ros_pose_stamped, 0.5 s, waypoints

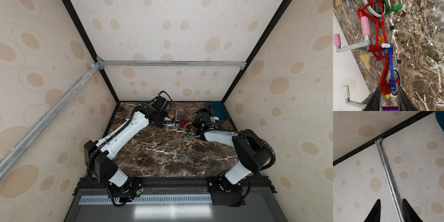R 427 -240 288, 79 -60 12, 34 28 -90, 32. L 325 63 237, 39 -31 -87, -80 35 -49, 25. Camera -55 63 793, 65 -1 -76, -1 -100 1
right_pose: {position: {x: 0.4265, y: -0.2395, z: 0.2877}, orientation: {x: -0.158, y: 0.645, z: -0.580, w: 0.472}}
right_gripper: {position: 0.0325}
left_pose: {position: {x: 0.3247, y: 0.0627, z: 0.2370}, orientation: {x: -0.517, y: 0.816, z: -0.243, w: 0.087}}
left_gripper: {position: 0.0248}

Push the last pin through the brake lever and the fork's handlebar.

right_pose: {position: {x: 0.4425, y: -0.3372, z: 0.2476}, orientation: {x: -0.149, y: 0.651, z: -0.631, w: 0.395}}
right_gripper: {position: 0.0329}
left_pose: {position: {x: 0.3204, y: -0.0144, z: 0.2395}, orientation: {x: -0.503, y: 0.780, z: -0.335, w: 0.164}}
left_gripper: {position: 0.0245}
